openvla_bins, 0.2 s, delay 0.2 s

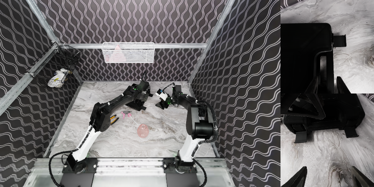R 154 69 861, -62 14 78, 53 -65 54, 74. L 32 24 887, 26 10 96, 89 36 -28, 33. Camera 799, 0 -63 -78

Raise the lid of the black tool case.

128 128 128 128 128 128 206 133 135 141 129 128 128 88
